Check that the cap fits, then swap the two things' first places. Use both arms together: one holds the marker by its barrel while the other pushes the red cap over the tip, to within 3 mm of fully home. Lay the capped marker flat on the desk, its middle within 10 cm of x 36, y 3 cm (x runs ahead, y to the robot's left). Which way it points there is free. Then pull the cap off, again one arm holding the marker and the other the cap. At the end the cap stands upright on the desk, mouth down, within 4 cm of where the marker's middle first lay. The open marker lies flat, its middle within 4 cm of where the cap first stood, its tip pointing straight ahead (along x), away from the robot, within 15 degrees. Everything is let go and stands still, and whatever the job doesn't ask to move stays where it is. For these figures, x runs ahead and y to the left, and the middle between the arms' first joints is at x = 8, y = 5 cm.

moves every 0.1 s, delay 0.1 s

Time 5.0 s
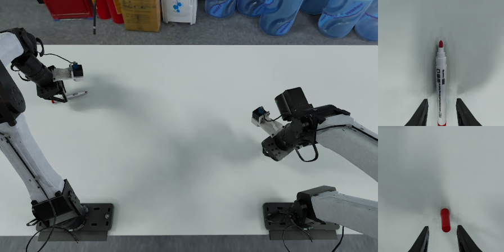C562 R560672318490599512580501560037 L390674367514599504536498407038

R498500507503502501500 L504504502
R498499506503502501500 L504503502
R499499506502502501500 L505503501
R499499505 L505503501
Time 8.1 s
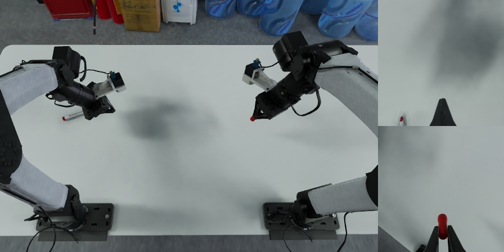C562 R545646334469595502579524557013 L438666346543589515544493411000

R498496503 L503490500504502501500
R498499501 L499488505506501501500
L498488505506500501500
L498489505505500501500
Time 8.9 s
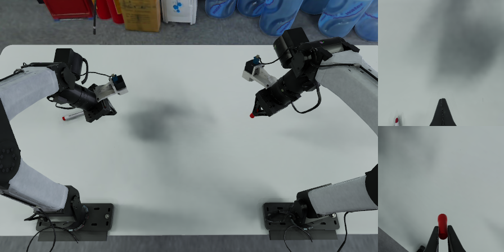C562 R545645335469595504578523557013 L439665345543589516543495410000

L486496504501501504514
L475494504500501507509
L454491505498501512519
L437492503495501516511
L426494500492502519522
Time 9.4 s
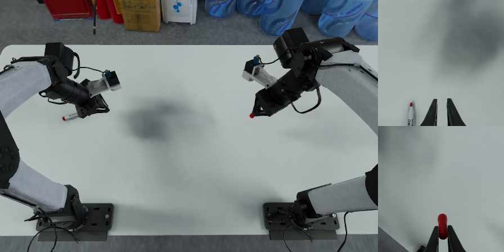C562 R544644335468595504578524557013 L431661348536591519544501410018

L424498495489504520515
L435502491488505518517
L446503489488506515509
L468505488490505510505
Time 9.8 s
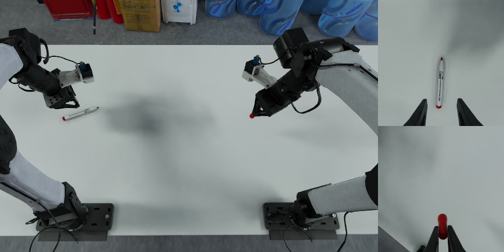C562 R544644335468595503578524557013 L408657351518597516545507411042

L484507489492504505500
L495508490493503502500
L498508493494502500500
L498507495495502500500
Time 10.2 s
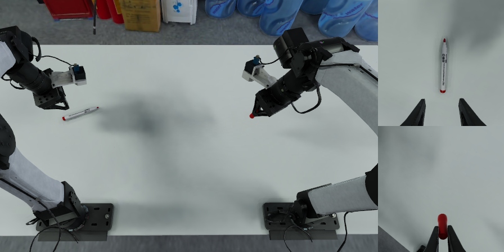C562 R544644335468595503578524557013 L402656349512599512542506409045

L499507496495501499500
L499506497496501499500
L499504497
L499501498
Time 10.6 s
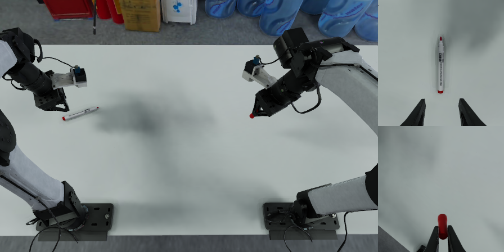C562 R544644335468595503578524557013 L402658348513599508541502409045

hold
hold
hold
hold
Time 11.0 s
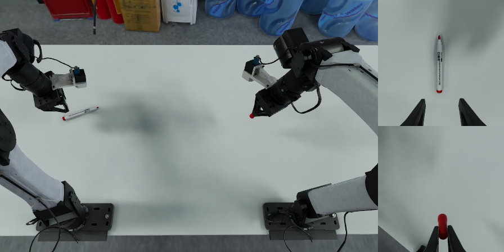C562 R544644335468595503578524557013 L402658348513599507540502409045

L502509502
L503518504
L505528506499500500493
L507534505498500500493
L506532505499500500495
L507527506
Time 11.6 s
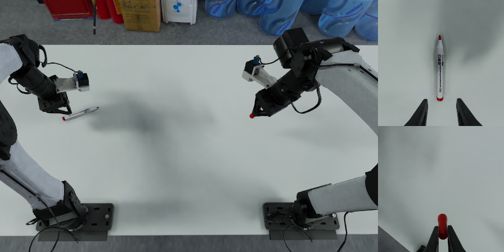C562 R544644335468595503578524557013 L402665349513599505540499408039

L506521506
L505518506
L505516504
L505515503
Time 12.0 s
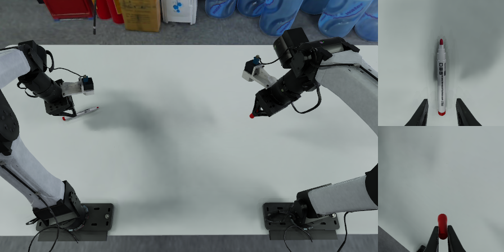C562 R544644335468595503578524557013 L403670350513599506539500408038

L506515502
L506515501499499500500
L506515500
L505511500
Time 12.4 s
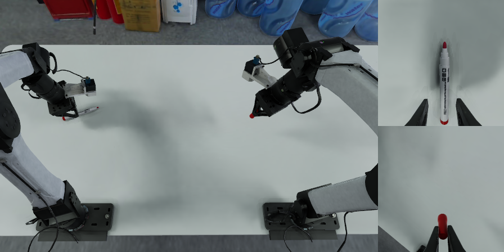C562 R544644335468595503578524557013 L403673351513599506539500408038

L505509499
L505506499
L505506498
L504506498
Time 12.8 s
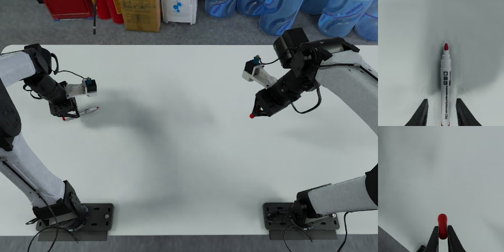C562 R544644335468595503578524557013 L404674351513599506539500408038

L504506498
L504505498
L502504499
L501502499
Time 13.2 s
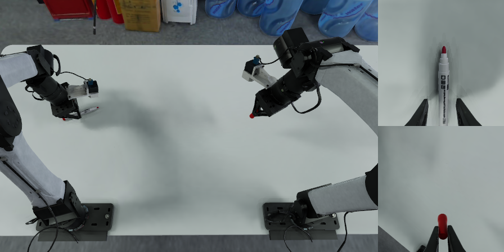C562 R544644335468595503578524557013 L405675351513599505540500408038

hold
hold
hold
hold
R499498501499500501490 L500499500500500500462
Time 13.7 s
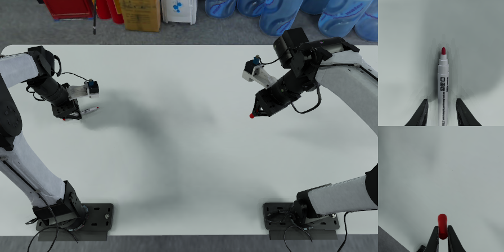C562 R544644335468595503578524557013 L405676351513599505540500409038

R497497502 L500499500500500500463
R494495502498500503490 L500499500500500500485
R492494502497500504490 L500499500500500500490
R490492502495500506490 L501499500500500500489
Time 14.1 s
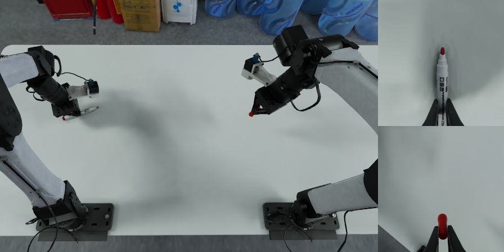C562 R544644336467595503578525557013 L405676351513599505540500409012

R488491502494500506490 L501499500500500500489
R486490502493500507490 L501487500
R485489501493500508490 L502475499
R483487501492500509490 L518461496503499495490
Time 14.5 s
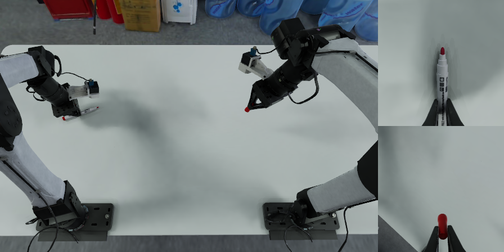C562 R540641339462593499576532556013 L405675350513599504540499409012

R482486501491500510490 L535449495507498491490
R481485501490500510490 L558454489510497485490
R481485500490500511490 L574466485512495480490
R479486499489500511490 L583482480510494477490
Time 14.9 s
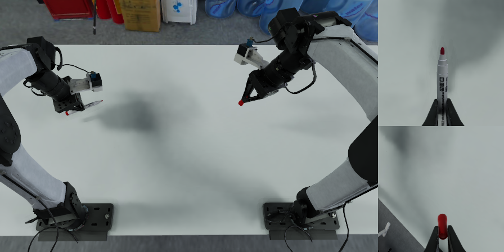C562 R535636342455589493573541554013 L415664349519598511541502409012

R477486499489500511490 L584486486512492475490
R474487498490500510490 L583483494515491475490
R470489497490500509490 L582480498517490474490
R467492494491500508490 L583477501517490473490
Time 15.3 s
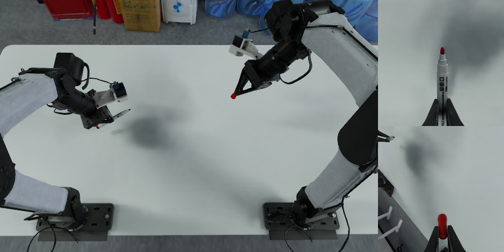C562 R529633344447584487569552550013 L441664338536592517544499410012

R467494494492500507490 L583476503517489472490
R470498494494500505490 L583475504517489472490
R472499496496500504490 L583472505518488471490
R474501497497501503490 L582469508519487471490
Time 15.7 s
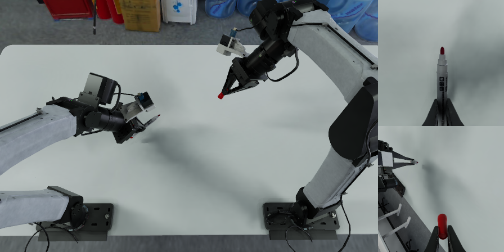C562 R521631343443580482566558547013 L466664331553581527547499412012

R476501499499501503490 L580466510520486471490
R479502500 L569464515519486473490
R481502501 L558466517517486475490
R487502501 L536468521513487481490
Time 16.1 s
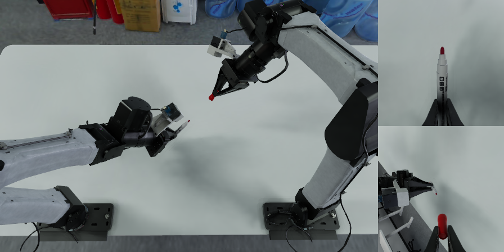C562 R515631342442579481566560546013 L490663326565566537550499413012

R491503500 L520470521511490485490
R494502500 L509472519509493489490
R494502500 L506477515507495491490
R495502499 L505481511506497493490
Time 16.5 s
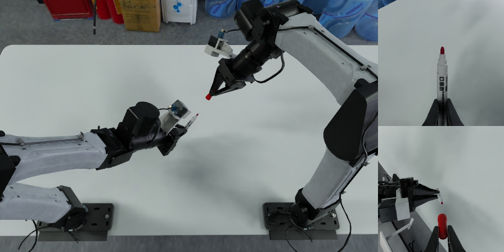C562 R513632342441579482566560546013 L495660328568558546557499418012

R495502499 L505483510506498494490
R496502499 L505485508505499495490
R497502499 L503488506504499496490
R499503499 L502492503503500498490
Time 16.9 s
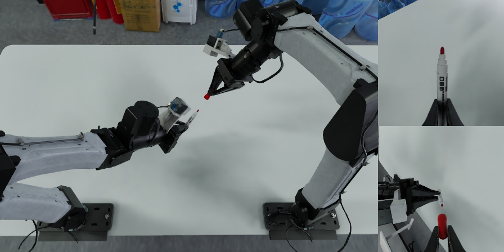C562 R512632342440578482565560546013 L496657330569554549558499419012

R500502499 L502495502
R500502498 L501497501
R501502498 L501497500
R501501498 L500498500
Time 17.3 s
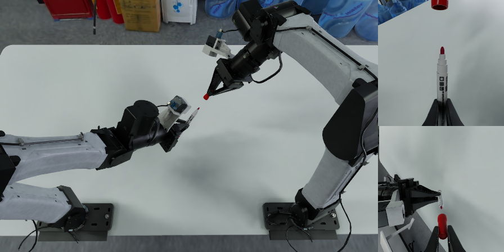C562 R512632342440578481565561546013 L497656331569552550558500419012

R501500499 L500498500
hold
L501498500
hold
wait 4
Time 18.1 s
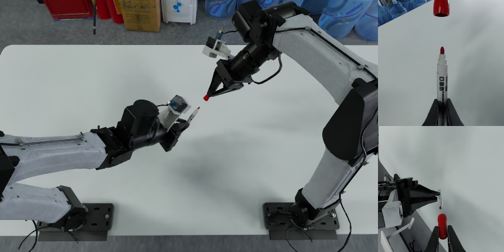C562 R512632342440578481565561546013 L497656331570551550558500419012

hold
hold
hold
hold
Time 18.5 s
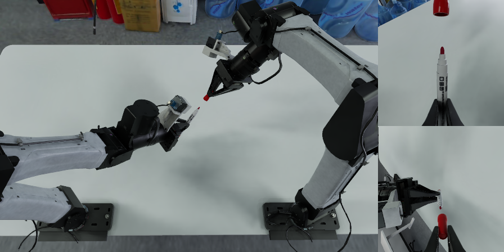C562 R512632342440578481565561546013 L497656331570552550558500419012

hold
R498502497
R495504494
R493506494
R491504495
R491502498503500501490
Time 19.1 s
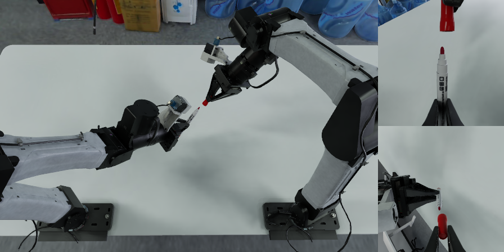C562 R511636340442578478566561544013 L497656331569552550558500419012

R492502499504501502490
R491503499504501502490
R491506496503501501490 L501498501
R490507496 L502496501
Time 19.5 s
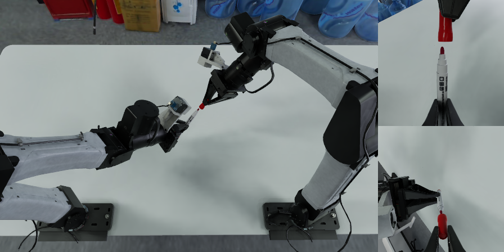C562 R509638339441578479565562545013 L496657330569554549558500418012

R492508495 L502495502
R494505496 L501496502
R496504497 L500498501
R496505497 L501498501
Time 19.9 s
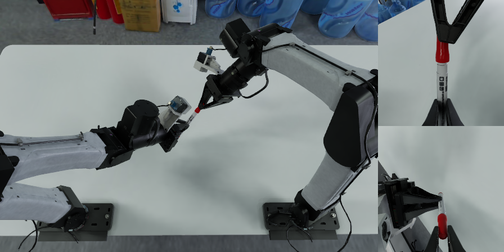C562 R506641337440577479564563544013 L497656330569553549558500418012

R494507496 L500498501
R494508496502499498490
R497505498
R498503499
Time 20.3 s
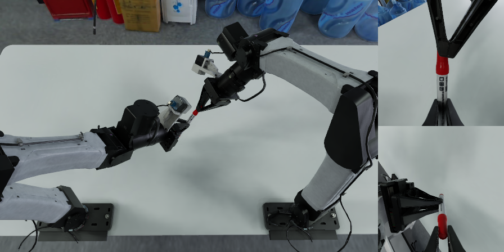C562 R505643336439577479564563544013 L497656331570552550558501418012

R499502499
R499502499503499498490
R499502499503499498490
R499502499503499498490
R499502499
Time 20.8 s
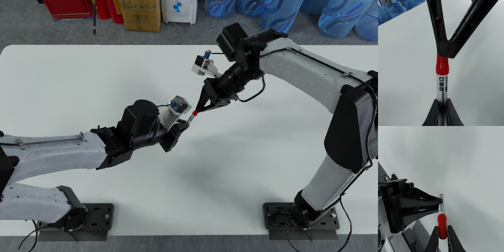C562 R504643336439577479564563544013 L497656331569552549558501418012

hold
hold
L501498500
L501498500
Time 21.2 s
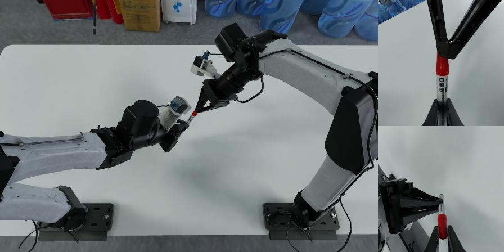C562 R504643336440578481565561546013 L497656331569553549558501418012

R502501500499500500514 L501498500
R502500500499500500507 L501498500
R503498501500501500508 L501498500
R503495503 L499503499
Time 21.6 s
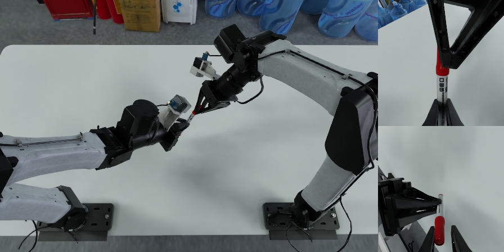C562 R504644335441578480565560546022 L497655331570551550558501419012

R510485509 L496511497496497502490
R516476513 L494517495494495504490
R532476513501506495500 L495518496488489507490
R545479513503511490500 L497520497483484510490
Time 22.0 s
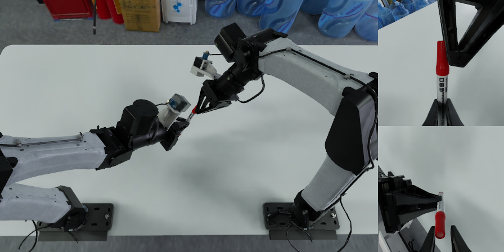C562 R506642336442579480566560546021 L497655331569551552560499420012

R554494504504515484508 L499521498478480513490
R557502498505518481508 L497524500476477515490
R558512494505521478509 L491533498473476519490
R558517495504523477505 L487539495471475521490
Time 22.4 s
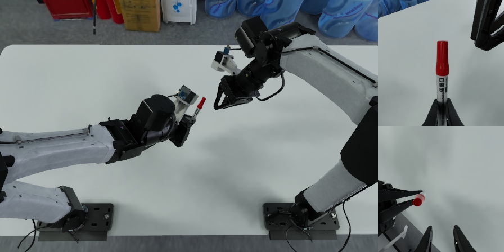C562 R520641336453588491579546540030 L502652333559560554572490432012

R558518499505524476507 L485539493471475522490
R557518502507524477505 L484537492471474522490
R557516504508524477507 L482536490471474522490
R556515504509524477505 L480535489471475522490
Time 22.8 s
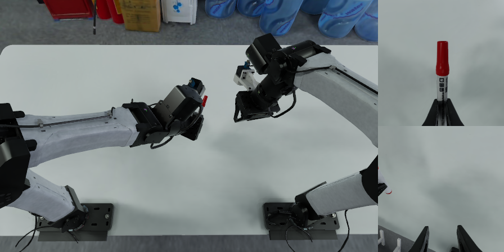C562 R536648331476597500594523525038 L505655334541577549586484452012

R549511506508522480505 L479534487471475522490
R542509506508520483500 L478533486471476523490
R528503509507515490500 L478531484470476523490
R518499509505510495500 L477530483470476523490
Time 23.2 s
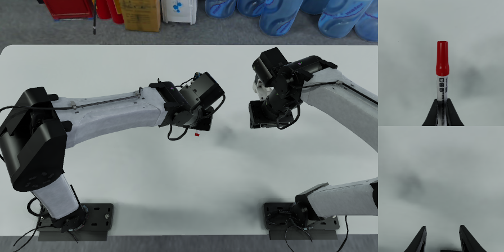C562 R549653330497600508599502510044 L508658336523590537596485477012

R510495510504507498500 L476538480473480521490
R507495509503505500500 L473546479476484520490
R505495508503505501500 L470548479481490517490
R504496507502504501500 L472544482486494515490
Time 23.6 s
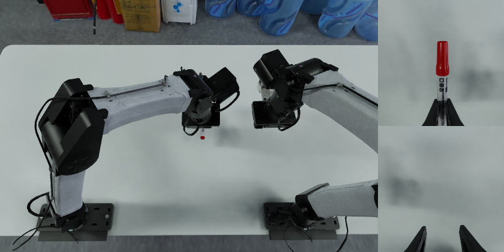C562 R552654330501599510600499506044 L510664335510597523600491496012

R503496506502503501500 L477534485490497512490
R501496505 L478531487492498511490
R500496504 L479528488492499510490
R499496503 L479526488492499510490
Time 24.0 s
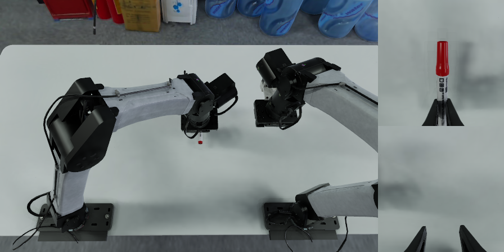C562 R553654331501599511600499503044 L508669334507598519600493499012

R498496503 L479523488492499511490
R499497502 L479522488493499511490
R499498501 L478522488492499511490
L479522488493500511490
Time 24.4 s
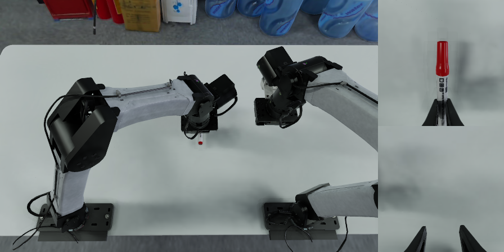C562 R553653332500599512600499502044 L508670334507598519600493500012

L480519489493500510490
L483513490495500508490
L489505493497500505490
L494500496498500503490
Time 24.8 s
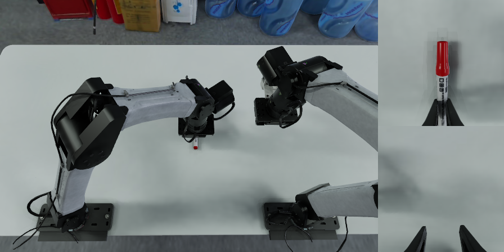C562 R553652332500599513600499502044 L504675332500599514600500500012

L498498499
L500498500
L502498502
L503498502
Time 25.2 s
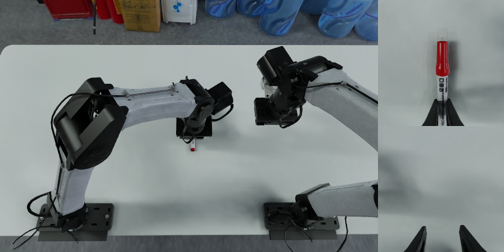C562 R553652332500599513600499502044 L502676331497599512600503500012

L503498503
L503498502
L503499502
L502499501
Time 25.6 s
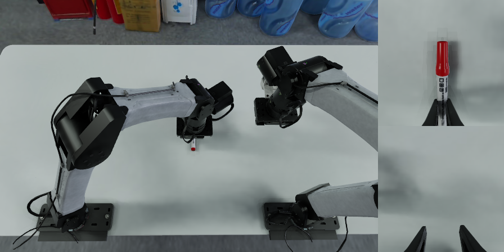C562 R553652332500599513600499502044 L503675331497599512600503500012

hold
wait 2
L500500500500500500514
L500499500500500500508
L500497500500500500509
